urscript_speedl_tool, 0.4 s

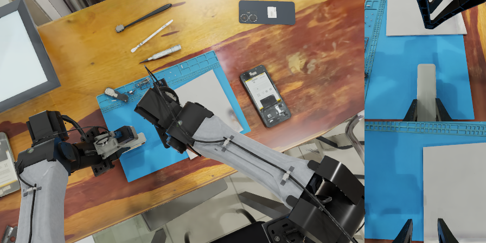R -14 737 115, -9 98 19, 90 0 44, 34. L -146 732 64, 59 76 25, 41 -2 -91, 24. Camera 790, 0 99 17, 100 0 0

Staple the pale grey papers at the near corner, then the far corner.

speedl(in_tool([-0.004, 0.001, 0.039, -0.01, 0.00, 0.00]), a=5) # right
rq_move(162) # right
speedl(in_tool([0.000, 0.000, 0.000, 0.00, 0.00, 0.00]), a=5) # left
rq_move(255) # left
